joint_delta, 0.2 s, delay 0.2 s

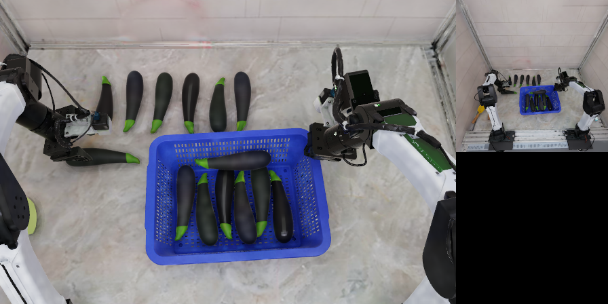R joints 11 105 77 -46 -20 14, 377 -173 100, 19 37 -91, -4 93 37, 13. L joints 13 122 99 -70 24 101, 405 324 81, 3 -40 -91, 100 3 2, 64. Camera 0 7 883, 43 0 -90, -1 -100 0

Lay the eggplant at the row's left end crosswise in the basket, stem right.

R500500500500500500494 L501542432610495479501
